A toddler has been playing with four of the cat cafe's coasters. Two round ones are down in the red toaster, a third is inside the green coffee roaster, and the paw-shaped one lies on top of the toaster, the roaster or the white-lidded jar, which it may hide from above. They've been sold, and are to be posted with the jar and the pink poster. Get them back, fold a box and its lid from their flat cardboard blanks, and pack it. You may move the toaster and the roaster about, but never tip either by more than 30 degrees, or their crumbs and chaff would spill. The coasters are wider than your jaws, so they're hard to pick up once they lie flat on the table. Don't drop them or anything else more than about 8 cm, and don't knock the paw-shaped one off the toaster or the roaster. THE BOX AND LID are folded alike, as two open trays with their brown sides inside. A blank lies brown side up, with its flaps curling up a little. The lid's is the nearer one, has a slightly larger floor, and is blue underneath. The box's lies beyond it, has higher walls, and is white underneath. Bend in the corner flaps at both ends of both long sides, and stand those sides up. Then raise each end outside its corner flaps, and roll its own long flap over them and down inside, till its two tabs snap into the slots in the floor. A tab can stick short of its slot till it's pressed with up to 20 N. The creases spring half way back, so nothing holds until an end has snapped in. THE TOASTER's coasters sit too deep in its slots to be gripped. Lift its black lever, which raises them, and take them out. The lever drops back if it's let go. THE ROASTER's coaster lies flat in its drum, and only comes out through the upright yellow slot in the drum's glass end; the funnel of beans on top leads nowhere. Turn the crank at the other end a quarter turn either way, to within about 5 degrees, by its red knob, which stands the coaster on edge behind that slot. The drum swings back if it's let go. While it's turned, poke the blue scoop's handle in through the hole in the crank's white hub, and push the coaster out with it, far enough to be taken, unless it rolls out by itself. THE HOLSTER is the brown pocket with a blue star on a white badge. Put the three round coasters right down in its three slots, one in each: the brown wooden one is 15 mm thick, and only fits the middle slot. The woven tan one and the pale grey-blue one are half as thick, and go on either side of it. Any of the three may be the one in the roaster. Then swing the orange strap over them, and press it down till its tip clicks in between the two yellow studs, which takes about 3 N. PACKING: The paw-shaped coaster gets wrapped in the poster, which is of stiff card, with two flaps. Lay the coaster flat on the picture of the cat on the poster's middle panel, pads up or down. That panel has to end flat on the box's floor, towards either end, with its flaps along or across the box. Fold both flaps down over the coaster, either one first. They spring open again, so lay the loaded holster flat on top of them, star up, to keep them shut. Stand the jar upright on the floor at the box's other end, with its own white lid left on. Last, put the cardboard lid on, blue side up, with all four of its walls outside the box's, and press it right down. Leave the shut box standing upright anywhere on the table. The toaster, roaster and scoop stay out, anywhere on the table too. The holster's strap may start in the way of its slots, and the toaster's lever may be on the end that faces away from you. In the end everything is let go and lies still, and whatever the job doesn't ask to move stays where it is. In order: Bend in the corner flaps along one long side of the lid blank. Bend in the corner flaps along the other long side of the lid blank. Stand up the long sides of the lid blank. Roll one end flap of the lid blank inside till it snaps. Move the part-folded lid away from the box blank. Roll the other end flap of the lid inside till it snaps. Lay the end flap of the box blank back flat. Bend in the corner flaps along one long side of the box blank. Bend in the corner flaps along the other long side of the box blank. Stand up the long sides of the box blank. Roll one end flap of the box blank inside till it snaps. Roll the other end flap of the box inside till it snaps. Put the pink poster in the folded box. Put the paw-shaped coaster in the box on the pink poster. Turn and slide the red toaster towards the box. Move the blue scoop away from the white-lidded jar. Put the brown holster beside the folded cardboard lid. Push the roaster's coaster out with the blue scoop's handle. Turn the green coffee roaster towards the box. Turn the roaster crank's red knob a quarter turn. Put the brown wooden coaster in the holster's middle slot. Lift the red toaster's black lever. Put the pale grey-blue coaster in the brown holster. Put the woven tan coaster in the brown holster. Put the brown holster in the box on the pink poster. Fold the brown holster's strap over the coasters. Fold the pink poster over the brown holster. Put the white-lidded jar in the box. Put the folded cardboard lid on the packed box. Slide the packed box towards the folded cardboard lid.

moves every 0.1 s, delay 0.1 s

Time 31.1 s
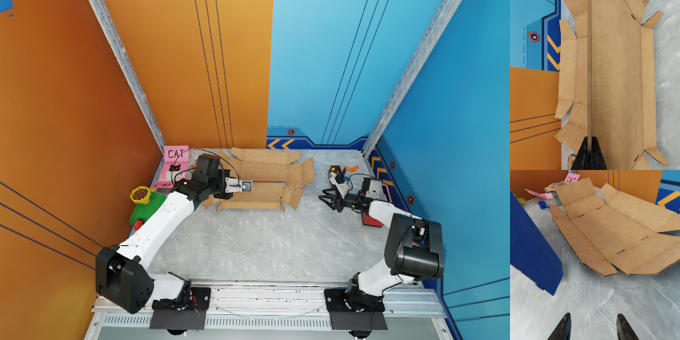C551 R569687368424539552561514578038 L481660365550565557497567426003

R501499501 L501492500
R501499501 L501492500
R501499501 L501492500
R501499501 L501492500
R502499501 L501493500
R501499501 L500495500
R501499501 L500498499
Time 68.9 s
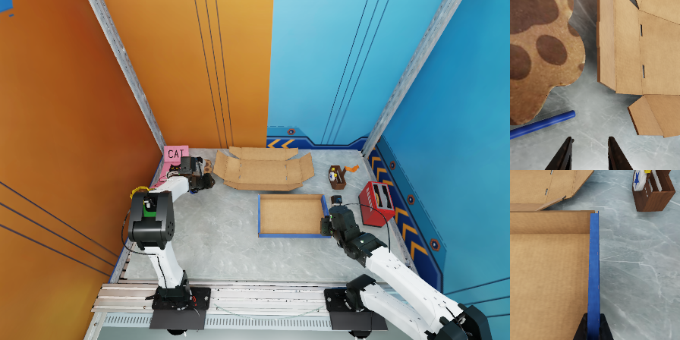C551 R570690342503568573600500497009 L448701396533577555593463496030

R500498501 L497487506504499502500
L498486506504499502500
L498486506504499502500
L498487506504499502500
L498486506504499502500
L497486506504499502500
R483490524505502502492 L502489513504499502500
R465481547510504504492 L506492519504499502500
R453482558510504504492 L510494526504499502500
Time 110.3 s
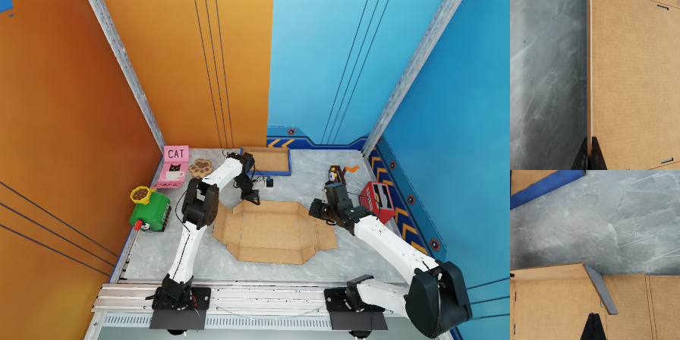C551 R559689352474579556590540485000 L503705367547583470493469405003

R552487492504489501500 L481473487513496500499
R544487494505488501500 L474460481519496500499
R543483498507489501500 L472449484521495499499
R545481502509490501500 L476445487523494496499
R547478506510490500500 L477447487522494495499
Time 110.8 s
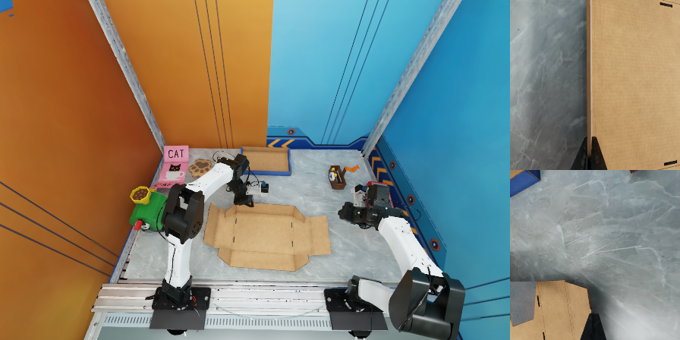C551 R586690347473582551590541483000 L495696360544589487493489401003

R522476518519484500500 L472443489521495495499
R497476530527478500500 L467437495521496496499
R478475539534473500500 L461432498522497496499
R476475545537473501500 L456431497521497496499
R477475548539474501500 L455433491519499497499
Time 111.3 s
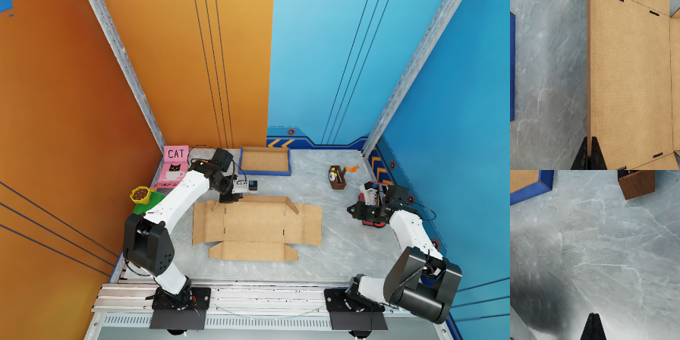C551 R592690352462573556589545503000 L483672357547586519496524403003

R477473549540474501500 L457434489519500497499
R471470548542475501525 L469440509521501497499
R464468547542475501525 L480445530525502496499
R459467546542475501540 L489454543525502496499
R458465546543475502526 L492461549525502496499
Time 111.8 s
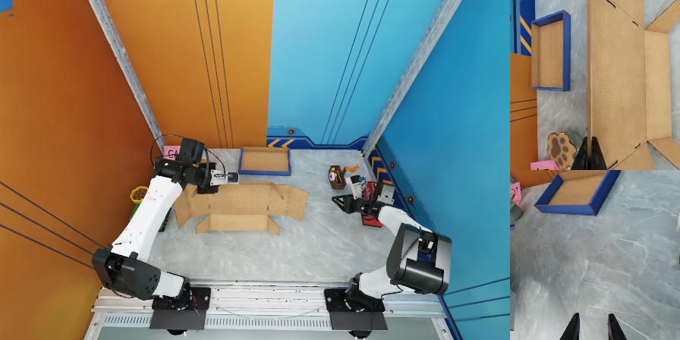C551 R582691366442552563581541542029 L469652361546578544496551414003

R462464542542477502536 L496478539519502495499
R465463539540479502523 L499490528514502494499
R475460531534484501516 L501494516509501494499
R483458525529488501506 L501495508505501494499
R492459517523493501500 L501491504504501494499
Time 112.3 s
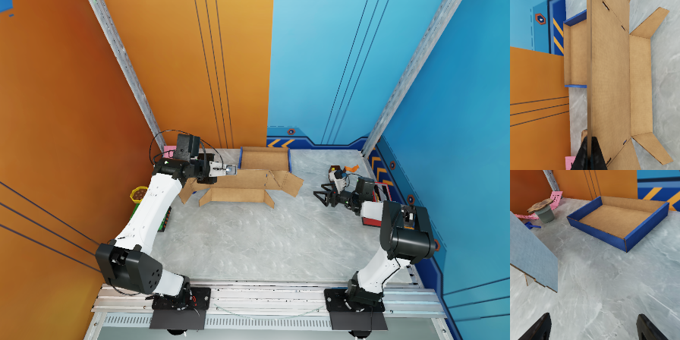C551 R568692379426532559566526570073 L468649373546569556495565424003

R496464512518495501500 L500491502503501494499
R498470508514496501500 L500491501502501494499
R498473507512497501500 L500491500502501494499
R499475507510497501500 L500491500502501494499
R499476506510498500500 L500491500502501494499
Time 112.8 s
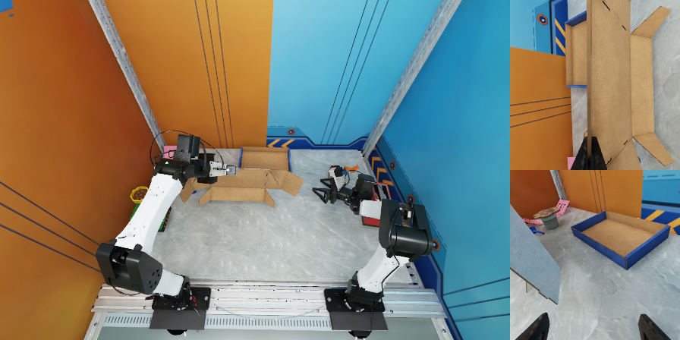C551 R567688381424526559564519574075 L468649373546568557495566425003

R499477506509498500500 L500491500502501494499
R499477506509498500500 L500491500501501494499
R499477506509498500500 L500491500501501494499
R499477506509498500500 L500491500501501494499
R499476506509498500500 L500491500501501494499
R499478505509498500500 L500491500501500494499
R499482503507498500500 L501491499501501494499
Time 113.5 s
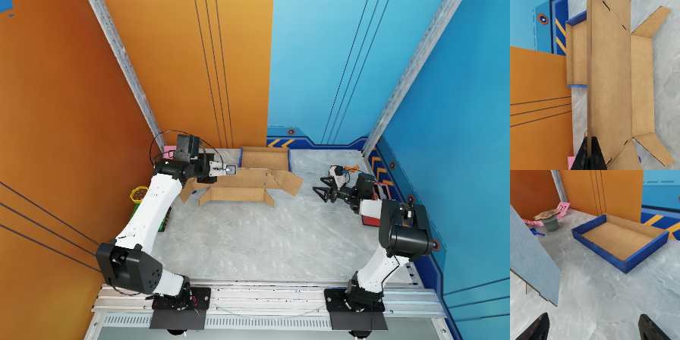C551 R567686382423524559564517575075 L467649374546568557495566425003

R499486502505499501500 L504491499501502494499
R499486502505499501500 L505491498501502494499
R500487502505499500500 L505491498501502495499
R499488501505499500500 L504492499501501495499
R499489501504499500500 L504492499501501495499
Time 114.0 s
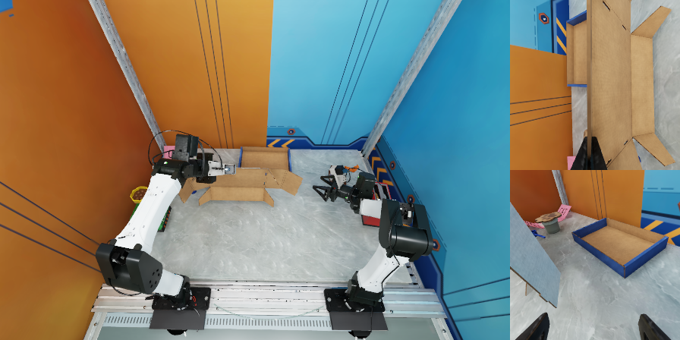C551 R567685382423523559563516576075 L467649374546568557496566425003

R500489501504499500500 L504492499501501495499
R500489501504499500500 L504492499501501495499
R500489501504499500500 L504492499501501495499
R500489501504499500500 L504492499501501495499
R500489501504499500500 L503493499501501496499
R500489502504500500500 L502494499
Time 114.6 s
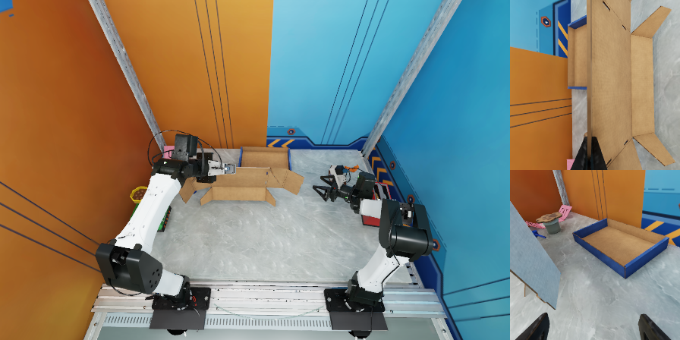C551 R567685382422522559563515576075 L467649374549567557497566425003

R500490502504500500500 L501495499
R500490502504500500500 L501495499
R500491501503500500500 L500496499
R500491501 L500496499
R500492501 L500496499
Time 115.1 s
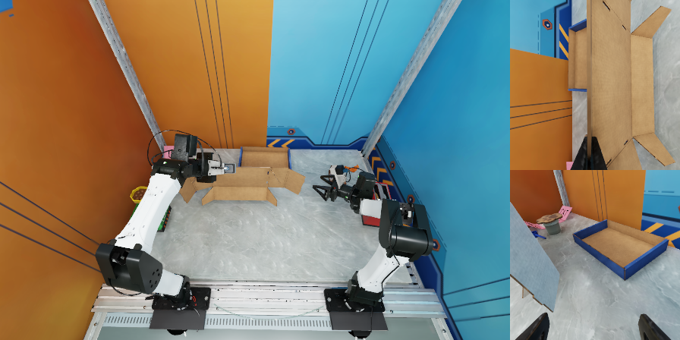C551 R567684382422522559563515577075 L468648374550566556497566425003

R500492501 L500496499
R500491501 L500497499
R500491501 L500497499
R500492501 L500498499
R500492501 L500498500
R500492501
R500492501
R500491501
R500492501
R500492501
R500492501
R496498506504499500500 L500501504497500500499
R492504511505498500500 L500504508493500500499
R488511516505497500500 L500507512489500500499
R488519518504497500500 L500515513485500501499
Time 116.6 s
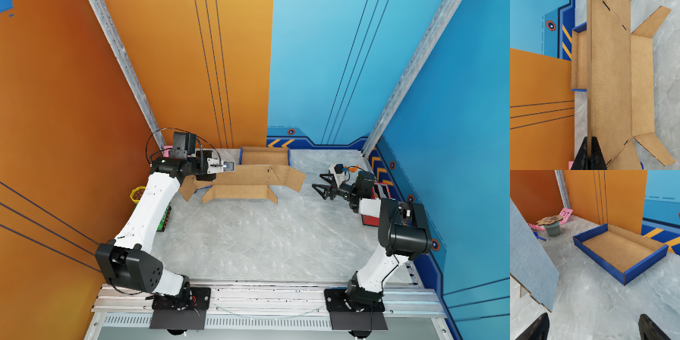C551 R565684384422520559561512578075 L468645375551565557498566425003

R488520518503498500500 L500525508484500501499
R489518518504498500500 L500530504485500501499
R489516519505499500500 L500532504490500501499
R490517519505499500500 L500532509495500501499
R490519519505499500500 L500535513500500501499
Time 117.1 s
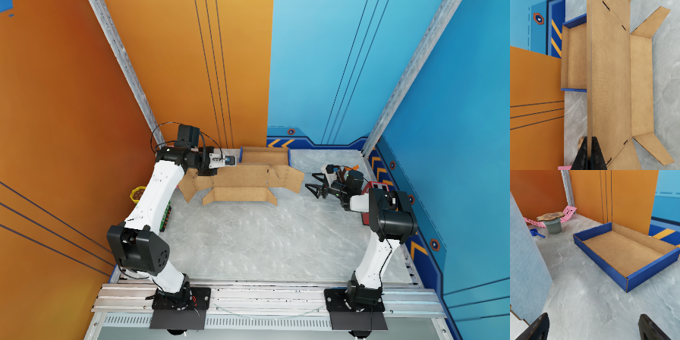C551 R560691391418517555557509582075 L468650379550571550498559419003

R490520519505500500500 L501539517504500501499
R494514514504501500500 L501540515508501501499
R498508508 L501538511512501501499
R502503505 L500532507517500501499
R503502505 L500525506521500501499
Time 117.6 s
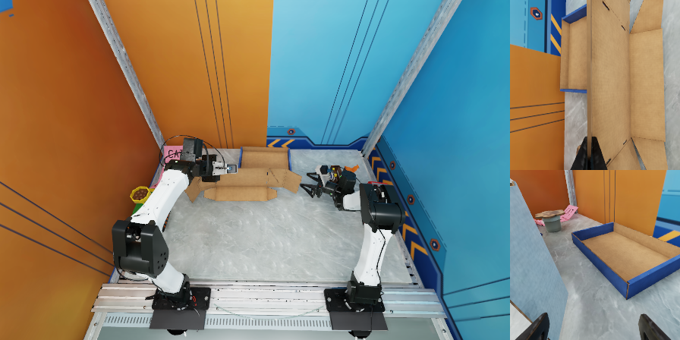C551 R556696395417514554555506583075 L468664384550566556498565424003

R503504504 L500517508525500501499
R503505504 L501517507524499502499
R502506504 L501517505524499502499
R503506504 L500517503523498502499
R503506504 L500518502522498502499
